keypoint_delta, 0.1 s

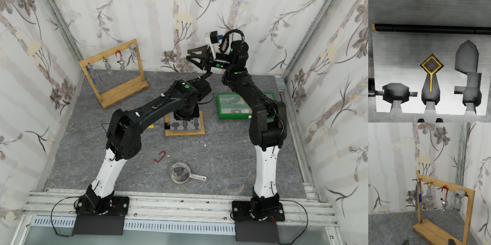R 32 561 656, -98 -9 16, 16 0 99, 31. L 17 776 506, -2 96 27, 100 0 8, 10. Camera 903, 1 85 53, 100 -1 0

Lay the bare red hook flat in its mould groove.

R500500500501500504499500495 L492506490502498503511499506
